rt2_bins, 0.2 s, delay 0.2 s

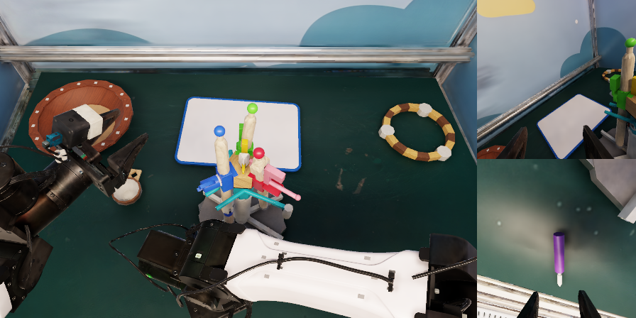R 124 31 66, 0 -1 -100, 41 -91 1, 37. L 333 174 282, 79 -62 2, -60 -77 -23, 58. Camera 4 10 703, 54 -1 -84, -1 -100 1

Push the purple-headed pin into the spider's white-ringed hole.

0 128 126 120 127 128 128 157 128 128 128 128 128 128 102
